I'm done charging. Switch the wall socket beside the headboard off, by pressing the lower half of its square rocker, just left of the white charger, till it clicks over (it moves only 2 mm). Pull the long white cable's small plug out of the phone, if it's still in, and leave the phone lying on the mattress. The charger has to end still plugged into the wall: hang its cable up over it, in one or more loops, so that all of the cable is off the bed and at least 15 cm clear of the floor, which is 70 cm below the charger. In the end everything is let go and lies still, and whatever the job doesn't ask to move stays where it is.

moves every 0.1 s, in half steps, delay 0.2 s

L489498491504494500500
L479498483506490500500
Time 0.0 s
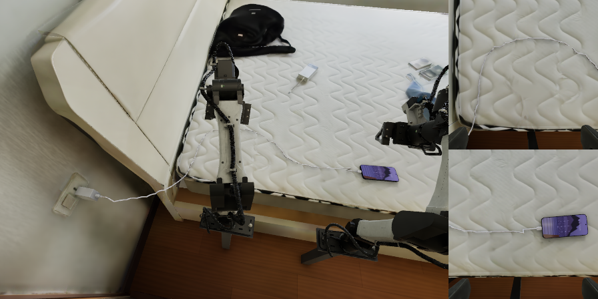C557 R637643356507588548599501483094 L506641382508588548599499484094

L449492459516474501484
L422478439528460502484
L399470414538448504477
L388466403544442505485
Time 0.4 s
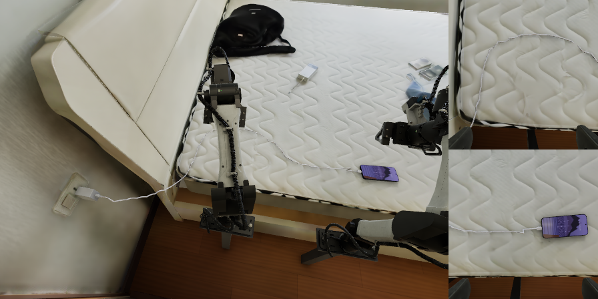C557 R637643356507588548599501483094 L499643376503586550600499495079

L388476397547442507481
L398484398545448509488
L410492399545458515483
L418492403545468521489
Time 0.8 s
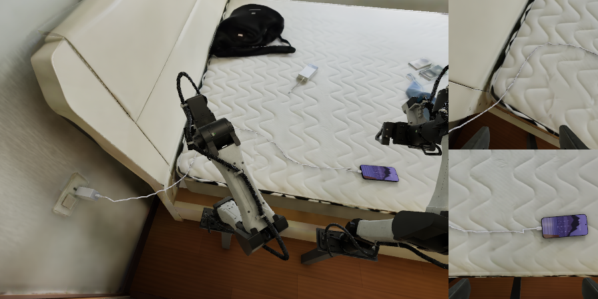C557 R637643356507588548599501483094 L477641355474574561592500539053

L424496406544478529484
L431498416542486536489
L435504426538494540484
L430508428537494542489
